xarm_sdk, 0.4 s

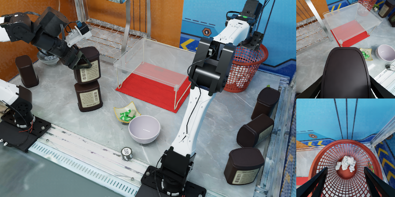R 591 -351 218, 74 -3 -67, -7 -100 -3, 84. L 200 139 226, 59 -37 -72, -53 -85 -1, 71. Camera -437 -434 807, 66 32 -68, 44 -90 0
right.set_servo_cartesian([591.0, -350.6, 218.4, -177.6, -48.1, -5.7])
right.set_gripper_position(755)
left.set_servo_cartesian([200.2, 138.6, 226.3, -179.3, -44.3, -32.7])
left.set_gripper_position(632)

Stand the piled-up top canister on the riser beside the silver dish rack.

right.set_servo_cartesian([537.0, -368.3, 233.7, -178.5, -47.3, -3.1])
right.set_gripper_position(759)
left.set_servo_cartesian([260.4, 114.7, 282.4, -181.9, -49.6, -22.3])
left.set_gripper_position(266)
